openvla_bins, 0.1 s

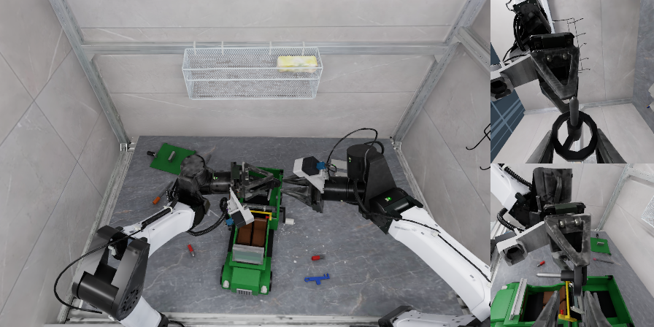R 99 54 693, -92 -3 40, 22 -86 45, 26. L 57 43 712, 100 -5 -6, 8 47 88, 41. Camera 899, 0 -63 -78

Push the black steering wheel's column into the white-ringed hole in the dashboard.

126 128 129 128 128 128 68 128 128 128 128 128 128 0
